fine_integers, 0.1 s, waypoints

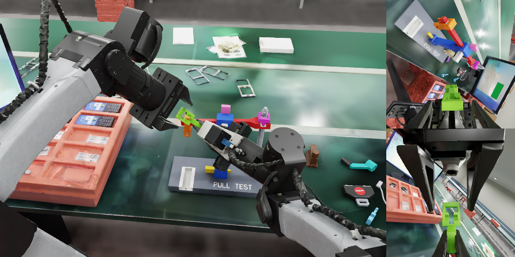R 259 -5 297, 52 84 16, 58 -48 66, 10. L 262 34 324, 46 -48 -75, 57 -49 66, 50. Camera -262 -45 730, 76 8 -64, 10 -99 0
25852,-535,29730,-12316,-14593,-22117,982,26185,3424,32358,22309,9985,3101,5025

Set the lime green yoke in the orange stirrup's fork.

25798,-450,29771,-12321,-14570,-22224,0,26500,3451,32048,22268,10106,3273,4952
